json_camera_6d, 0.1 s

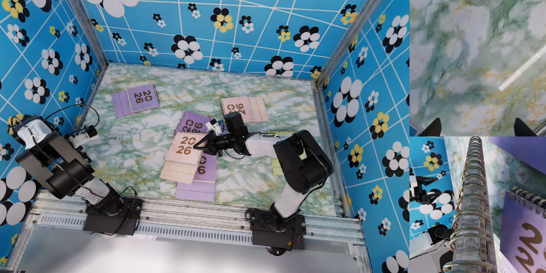R -29 44 882, -92 21 35, 40 53 75, 15. L -466 71 862, 18 33 93, 66 66 -36, 69. Camera 883, 3 -50 -87
{"right": {"position": [-0.029, 0.044, 0.882], "rotation": [0.028, -0.821, 0.570, 0.402, 0.531, 0.746], "gripper": 0.015}, "left": {"position": [-0.466, 0.071, 0.862], "rotation": [0.729, -0.678, 0.094, 0.659, 0.659, -0.362], "gripper": 0.069}}

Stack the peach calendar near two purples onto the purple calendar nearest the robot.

{"right": {"position": [0.010, 0.082, 0.880], "rotation": [-0.212, -0.799, 0.562, 0.268, 0.506, 0.820], "gripper": 0.000}, "left": {"position": [-0.466, 0.071, 0.862], "rotation": [0.729, -0.678, 0.093, 0.659, 0.659, -0.361], "gripper": 0.070}}
